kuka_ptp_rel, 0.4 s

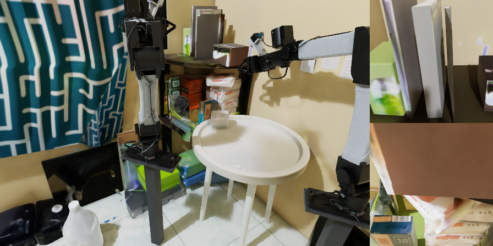R joints 39 100 85 -10 -16 -6, 388 59 766, 51 76 -41, 83 -56 -2, 60. L joints 39 73 73 -2 67 7, 352 392 919, 88 -47 -2, -47 -88 -9, 49. Camera -563 -47 987, 82 33 -47, 38 -93 1

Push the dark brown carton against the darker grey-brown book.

R: PTP_REL {A1 0.02, A2 0.11, A3 0.00, A4 0.01, A5 -0.13, A6 -0.06}
R: GRIP(60.6)
L: PTP_REL {A1 0.04, A2 -0.06, A3 0.02, A4 0.00, A5 -0.03, A6 -0.29}
L: GRIP(49.2)
